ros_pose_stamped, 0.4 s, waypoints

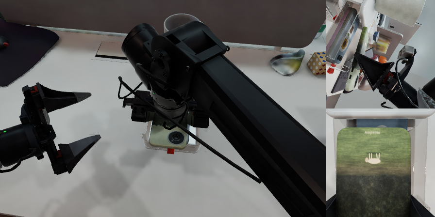R 349 -25 190, 32 2 -95, 3 -100 -1, 74. L 292 121 242, 65 -74 -18, 36 8 93, 88. Camera 74 -48 601, 58 8 -81, 14 -99 0
right_pose: {position: {x: 0.3490, y: -0.0255, z: 0.1900}, orientation: {x: -0.986, y: -0.012, z: -0.163, w: 0.009}}
right_gripper: {position: 0.0742}
left_pose: {position: {x: 0.2917, y: 0.1215, z: 0.2418}, orientation: {x: 0.666, y: 0.385, z: 0.123, w: 0.627}}
left_gripper: {position: 0.0876}

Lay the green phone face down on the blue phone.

right_pose: {position: {x: 0.3525, y: -0.0301, z: 0.1797}, orientation: {x: -0.988, y: -0.015, z: -0.153, w: -0.002}}
right_gripper: {position: 0.0552}
left_pose: {position: {x: 0.2917, y: 0.1215, z: 0.2417}, orientation: {x: 0.666, y: 0.385, z: 0.122, w: 0.627}}
left_gripper: {position: 0.0875}
